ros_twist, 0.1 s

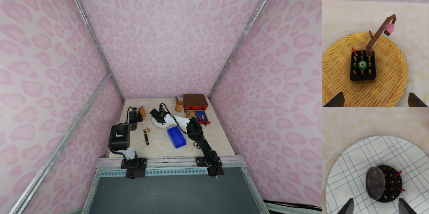R 410 79 105, 71 -7 -70, -10 -100 -1, 51. L 424 318 84, 82 -1 -57, 2 -100 5, 69. Camera -134 87 887, 64 -1 -77, -2 -100 -1

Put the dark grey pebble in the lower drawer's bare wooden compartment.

right_twist: {linear: {x: 0.000, y: 0.000, z: 0.000}, angular: {x: 0.00, y: 0.00, z: 0.00}}
right_gripper: {position: 0.052}
left_twist: {linear: {x: 0.008, y: -0.002, z: 0.007}, angular: {x: 0.01, y: -0.04, z: -0.03}}
left_gripper: {position: 0.069}
